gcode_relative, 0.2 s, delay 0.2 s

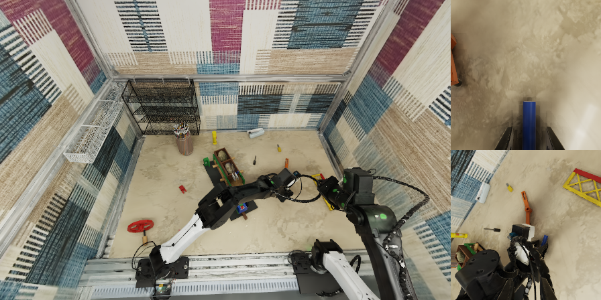R 217 -305 256, 73 0 -68, -52 -64 -56, 24. L 311 -243 22, 29 -53 -80, -87 -50 1, 30. Camera -111 61 889, 62 -2 -78, -3 -100 0

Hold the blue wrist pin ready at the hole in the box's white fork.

T1 G91 G1 X0.0 Y0.0 Z0.0 A0.0 B0.0 C0.0 S25.5
T2 G91 G1 X-0.9 Y-0.2 Z-0.4 A0.0 B0.0 C0.0 S30.3
